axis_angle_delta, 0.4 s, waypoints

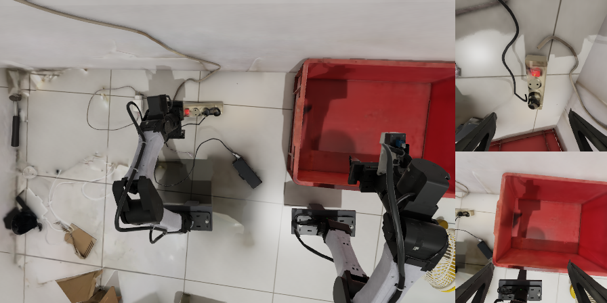R 272 -301 480, 46 1 -89, 2 -100 0, 92. L 389 274 146, 19 -10 -98, 98 0 19, 92. Camera 349 -30 1201, -8 12 -99, 0 -99 -12

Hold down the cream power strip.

right position: 0.5 2.2 -1.3; rotation: -0.10 -0.12 0.99 6.4
left position: 0.8 0.3 -2.7; rotation: -0.94 -0.29 -0.15 5.9
